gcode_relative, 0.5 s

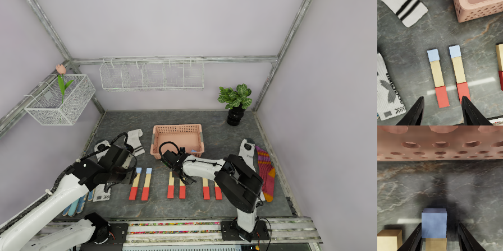R 266 -36 15, 34 -2 -94, 0 -100 1, 45. L 210 203 133, 35 -9 -93, -22 -98 1, 50. Camera -50 -63 790, 64 -1 -77, -2 -100 0

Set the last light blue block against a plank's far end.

T1 G91 G1 X-3.0 Y-18.8 Z37.2 A-0.4 B0.3 C0.0 S52.1
T2 G91 G1 X29.0 Y-39.6 Z27.2 A-0.9 B2.8 C-14.0 S49.8
